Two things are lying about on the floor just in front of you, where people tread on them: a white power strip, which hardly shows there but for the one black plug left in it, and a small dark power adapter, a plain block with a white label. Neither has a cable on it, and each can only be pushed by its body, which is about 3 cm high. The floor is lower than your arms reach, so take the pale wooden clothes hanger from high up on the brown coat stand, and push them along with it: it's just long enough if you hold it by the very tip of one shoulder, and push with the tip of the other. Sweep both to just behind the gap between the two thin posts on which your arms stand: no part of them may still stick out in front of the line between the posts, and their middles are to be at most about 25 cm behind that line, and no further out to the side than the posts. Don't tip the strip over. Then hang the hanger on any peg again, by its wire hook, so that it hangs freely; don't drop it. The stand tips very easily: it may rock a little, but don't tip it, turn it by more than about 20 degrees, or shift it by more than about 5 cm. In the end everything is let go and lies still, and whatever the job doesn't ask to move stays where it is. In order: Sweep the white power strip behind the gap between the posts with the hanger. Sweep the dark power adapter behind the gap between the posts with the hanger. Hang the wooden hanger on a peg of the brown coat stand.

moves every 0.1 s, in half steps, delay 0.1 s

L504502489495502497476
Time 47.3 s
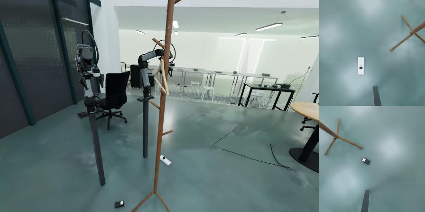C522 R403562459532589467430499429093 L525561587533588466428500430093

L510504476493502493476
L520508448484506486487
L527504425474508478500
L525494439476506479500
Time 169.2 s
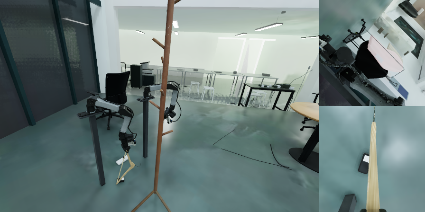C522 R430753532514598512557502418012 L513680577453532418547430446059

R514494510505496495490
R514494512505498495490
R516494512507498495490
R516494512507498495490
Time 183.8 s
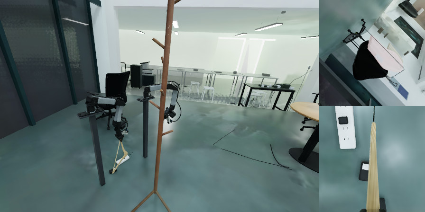C522 R402754577513598512574498432012 L513680577453532418547430446059

R481498523506512499490
R487498518504510499490
R498498512504510497490
R505498507504506497490
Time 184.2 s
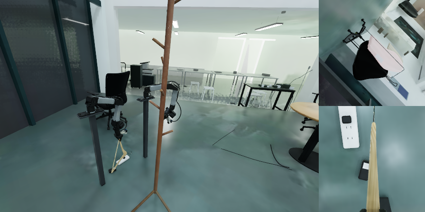C522 R399754579514598511572498431012 L513680577453532418547430446060

R512498502504506499490
R516498499504506497490
R518498499504504497490
R520498499
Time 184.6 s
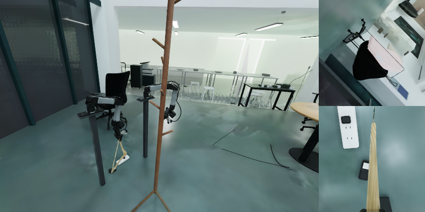C522 R399754578513598511571498430012 L513680577453532418547430446060

R520498499
R518498501
R515498504
R511498506
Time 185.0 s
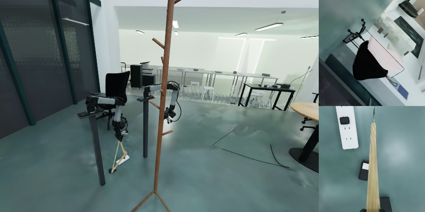C522 R401754577513599511570499429012 L513680577453532418547430446060

R509498505
R509498505
R509498505
R507498505
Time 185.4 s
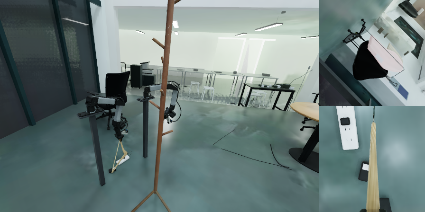C522 R401754578513598512571499429012 L513680577453532418547430446060

R507498503
R504500501
hold
hold
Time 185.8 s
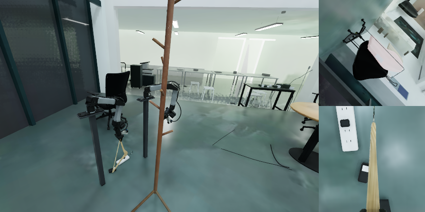C522 R402753578514598513571499429012 L513680577453532418547430446060

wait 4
R505496495
R511490490
R523470480
R537450478
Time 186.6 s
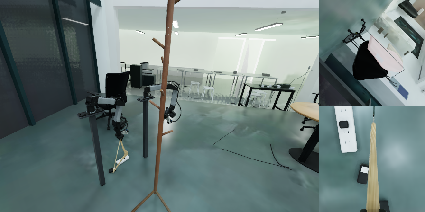C522 R402753577515598512570498429012 L513680577453532418547430446060

R546426485502500500490
R558408509508500499490
R560416533514500496490
R568420534517508495490
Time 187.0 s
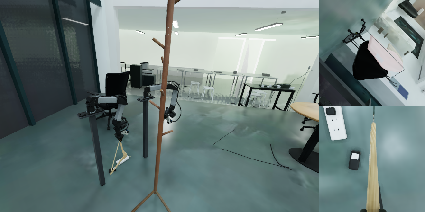C522 R405745567512599507568496426012 L513680577453532418547430446060

R568424520520516499490
R554438508516514501490
R557442499519522505490
R561444498523528506490
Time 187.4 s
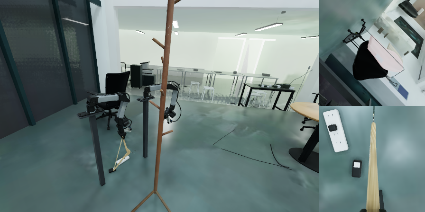C522 R414736566514598511560500420012 L513680577453532418547430446060

R566438498530534507490
R576436496533540507490
R577440500535540505490
R573442501537540504490
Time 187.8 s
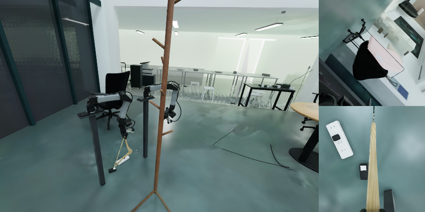C522 R421730560512598517544510411012 L513680577453532418547430446060

R568444497539540504490
R566446494539540506490
R565446492539540504490
R565446490541540504490
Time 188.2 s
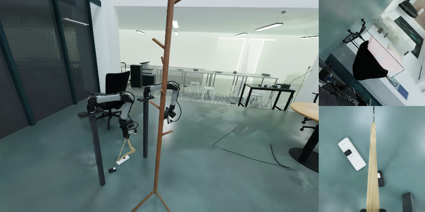C522 R428726555514595526521523405012 L513680577453532418547430446060

R565444488541540502490
R564444484543540501490
R563442478543540501490
R563442476542540499490
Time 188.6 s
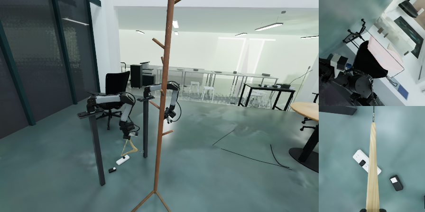C522 R434723547518592535498536407012 L513680577453532418547430446060

R558440471542538499490
R556440469542538497490
R551440466544538497490
R549440462544538497490
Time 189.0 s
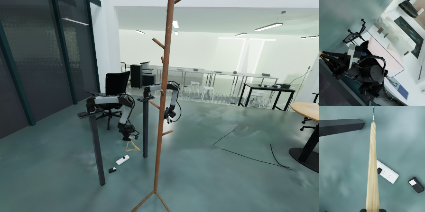C522 R438719538524587543475548416012 L513680577453532418547430446060

R544438459544538497490
R541436455542538495490
R537436454542538495490
R535436452541536493490
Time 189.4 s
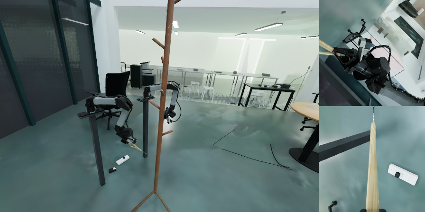C522 R440716528532581548455558432012 L513680577453532418547430446060

R531434451543536493490
R526432449543536493490
R522430450543536491490
R518430450541536491490
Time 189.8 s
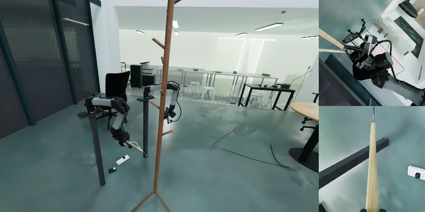C522 R439713518542575551440565454012 L513680577453532418547430446060

R515430451543536491490
R512428449543536489490
R512426449543536489490
R510424450543536487490
